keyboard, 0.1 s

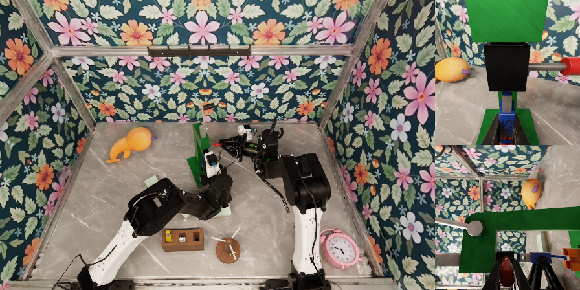R 12 714 599, -95 1 30, 1 100 0, 12. L -53 776 564, -38 0 93, 93 0 38, 13. Camera 885, -1 77 64, 100 1 0

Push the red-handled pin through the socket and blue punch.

R> x10 L> x13
